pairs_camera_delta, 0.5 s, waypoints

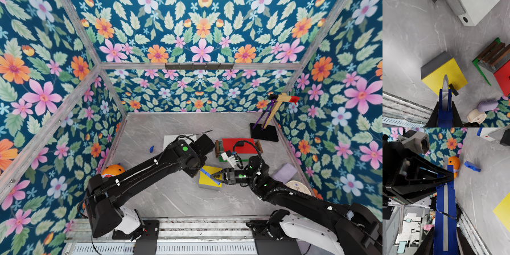R 98 217 621, -98 6 18, 19 37 91, 26. L 29 179 651, 20 39 90, 61 -76 20, 13. Camera 804, 0 -63 -77

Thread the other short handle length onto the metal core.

R: position x=+0 y=+1 z=-2 rotation rx=+0.2 ry=-0.2 rz=+0.0 grip=-26 | L: position x=+1 y=+0 z=-2 rotation rx=-0.5 ry=+0.6 rz=-0.2 grip=+24
